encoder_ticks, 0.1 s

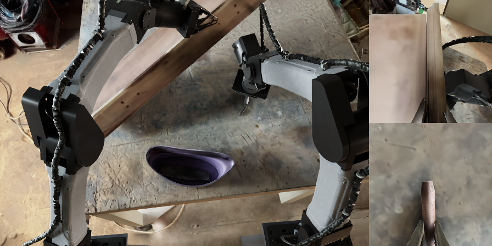R joints 14 118 78 -33 14 37, 437 -211 13, 34 -16 -93, -43 -90 0, 14. L joints -25 131 129 -32 45 9, 498 -78 257, 24 -89 -40, -89 -36 26, 18. Camera 5 7 705, 43 0 -90, -7 -100 -3
2205,3387,2932,1678,2205,2472,14,1765,3541,3516,1684,2556,2152,18

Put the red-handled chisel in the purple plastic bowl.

2209,3360,2928,1652,2193,2434,0,1765,3524,3510,1754,2556,2152,0
